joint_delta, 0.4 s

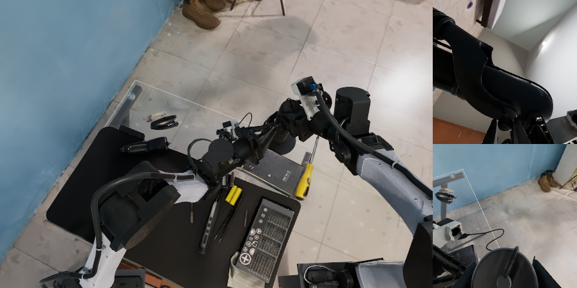R joints 7 88 53 -1 -26 -15, 418 -183 167, 67 54 -51, 60 -80 -4, 55. L joints -47 129 65 63 8 -116, 383 -139 128, 58 -82 -2, 37 24 90, 14. Camera 19 8 862, 41 0 -91, -3 -100 -1

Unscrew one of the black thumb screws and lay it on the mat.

R490512516496516495459 L502487483501507508486
